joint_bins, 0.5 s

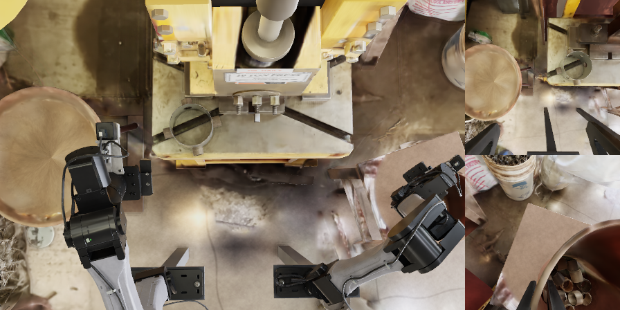R joints -49 126 45 31 9 -1, 258 -525 -83, 29 -57 -77, -81 -57 12, 12. L joints 13 77 100 -85 7 11, 275 235 316, 47 0 -88, 1 -100 1, 92. Camera 208 35 1365, 8 -2 -100, -1 -100 2

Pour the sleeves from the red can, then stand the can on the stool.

128 128 129 128 128 128 0 128 128 128 128 128 128 255
